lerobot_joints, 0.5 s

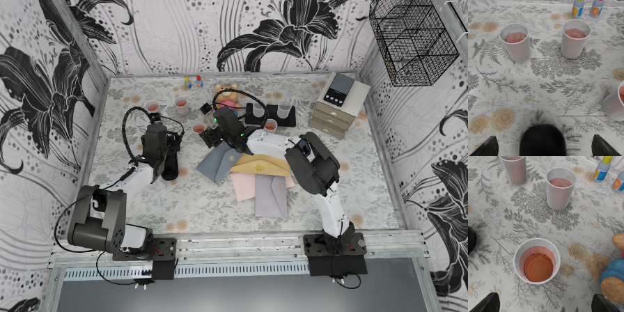R joints 44 124 85 2 0 0, 418 104 93, 57 56 -60, 71 -71 1, 76. L joints -12 81 35 7 -13 -12, 375 264 113, 80 7 -59, 9 -100 0, 76. Camera -166 21 995, 46 -1 -89, -3 -100 0
{"right_j1.pos": 44.1, "right_j2.pos": 123.7, "right_j3.pos": 84.5, "right_j4.pos": 2.5, "right_j5.pos": -0.4, "right_j6.pos": -0.2, "right_grip.pos": 82, "left_j1.pos": -12.2, "left_j2.pos": 80.6, "left_j3.pos": 34.8, "left_j4.pos": 7.1, "left_j5.pos": -12.6, "left_j6.pos": -12.2, "left_grip.pos": 82}

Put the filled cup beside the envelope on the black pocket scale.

{"right_j1.pos": 45.6, "right_j2.pos": 128.5, "right_j3.pos": 89.0, "right_j4.pos": 3.3, "right_j5.pos": 0.7, "right_j6.pos": 0.6, "right_grip.pos": 83, "left_j1.pos": -12.2, "left_j2.pos": 80.8, "left_j3.pos": 35.1, "left_j4.pos": 7.0, "left_j5.pos": -12.6, "left_j6.pos": -12.2, "left_grip.pos": 82}
